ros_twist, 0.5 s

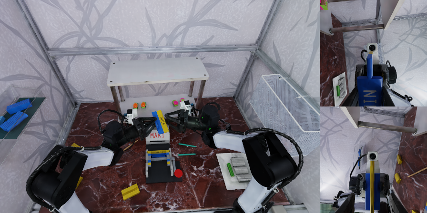R 365 -38 249, 27 96 0, 10 -3 -99, 45. L 355 23 246, 47 -88 8, -11 3 99, 29. Camera -116 22 828, 70 -4 -72, -6 -100 0

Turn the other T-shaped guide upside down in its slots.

right_twist: {linear: {x: 0.007, y: 0.028, z: -0.002}, angular: {x: 0.00, y: 0.00, z: 0.00}}
right_gripper: {position: 0.046}
left_twist: {linear: {x: 0.000, y: 0.000, z: -0.003}, angular: {x: 0.01, y: 0.01, z: 0.01}}
left_gripper: {position: 0.019}
